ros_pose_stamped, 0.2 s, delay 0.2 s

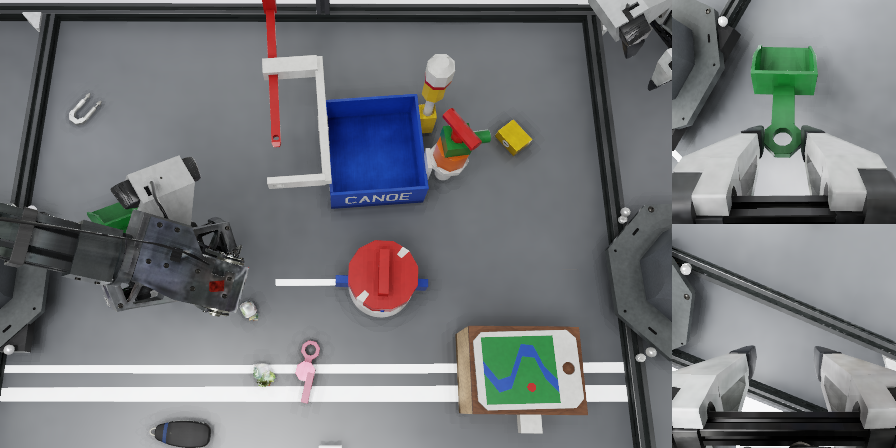R 235 -379 162, -13 -2 -99, 92 36 -13, 45. L 25 226 98, 33 62 -71, 52 -75 -41, 27. Camera -158 -16 821, 29 1 -96, 0 -100 -1
right_pose: {position: {x: 0.2353, y: -0.3793, z: 0.1625}, orientation: {x: -0.564, y: -0.823, z: 0.045, w: 0.050}}
right_gripper: {position: 0.0448}
left_pose: {position: {x: 0.0253, y: 0.2262, z: 0.0980}, orientation: {x: -0.902, y: -0.208, z: -0.251, w: 0.285}}
left_gripper: {position: 0.0270}

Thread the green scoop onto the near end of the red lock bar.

right_pose: {position: {x: 0.2350, y: -0.3793, z: 0.1625}, orientation: {x: -0.564, y: -0.823, z: 0.045, w: 0.050}}
right_gripper: {position: 0.0458}
left_pose: {position: {x: 0.0240, y: 0.1928, z: 0.1541}, orientation: {x: -0.961, y: -0.132, z: 0.049, w: 0.237}}
left_gripper: {position: 0.0000}
